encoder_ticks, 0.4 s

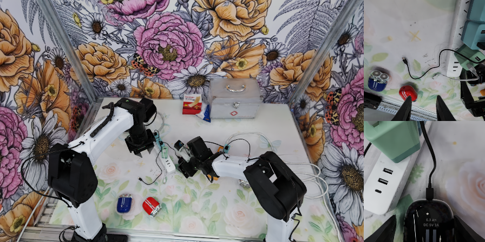R joints 41 112 60 -2 -9 -9, 332 10 20, 35 49 -80, 79 -61 -2, 74. L joints -21 107 96 -82 5 -52, 306 170 147, -9 -5 -99, 52 -85 0, 31. Camera -72 -7 836, 62 4 -78, 6 -100 -1
2511,3324,2727,2029,1951,1945,74,1810,3269,3136,1117,2106,1457,31

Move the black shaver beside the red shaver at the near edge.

2510,3324,2727,2043,1964,1950,44,1810,3269,3136,1117,2106,1457,32
